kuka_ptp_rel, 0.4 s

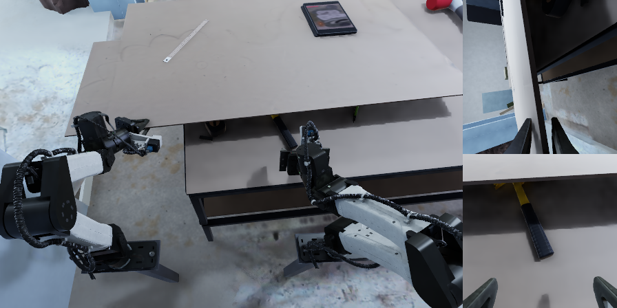R joints 28 57 13 7 23 16, 276 -230 89, 83 0 -55, 0 -100 1, 94. L joints 7 88 31 24 36 102, 381 245 110, 74 -51 -44, -44 12 -89, 20. Camera -129 -13 844, 47 -1 -88, -4 -100 -1

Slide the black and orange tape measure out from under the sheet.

L: PTP_REL {A1 0.02, A2 -2.41, A3 7.29, A4 -14.76, A5 -0.58, A6 0.59}
L: GRIP(0.0)
